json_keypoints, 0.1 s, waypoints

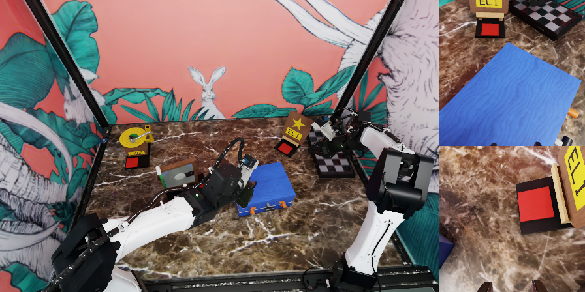R 457 -335 113, 41 57 -71, 62 -74 -24, 25. L 279 -60 185, 55 -66 -51, -74 -67 8, 26. Camera -86 54 827, 63 -3 -78, -6 -100 -1
{"right": {"points": [407.2, -404.1, 197.7, 442.7, -318.7, 118.1, 470.6, -351.9, 107.4]}, "left": {"points": [213.9, 19.6, 246.1, 262.3, -75.5, 186.6, 296.4, -44.7, 182.9]}}

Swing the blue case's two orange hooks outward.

{"right": {"points": [381.3, -395.8, 221.7, 421.6, -307.4, 147.6, 451.4, -340.7, 138.1]}, "left": {"points": [181.7, 14.9, 247.5, 247.8, -64.7, 182.6, 273.7, -27.4, 179.3]}}
